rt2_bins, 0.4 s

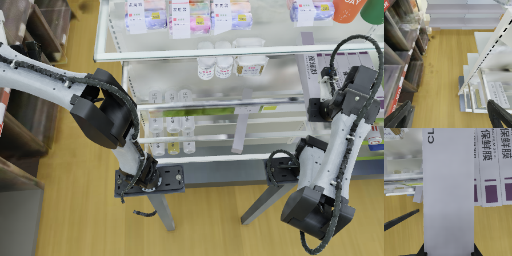R 136 -274 392, 48 -6 -87, -10 -99 1, 35. L 267 508 575, 84 1 -54, 1 -100 0, 93. Camera -256 122 1132, 44 -4 -90, -8 -100 0

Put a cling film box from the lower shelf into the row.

0 122 129 121 128 137 126 255 128 128 128 128 128 128 0
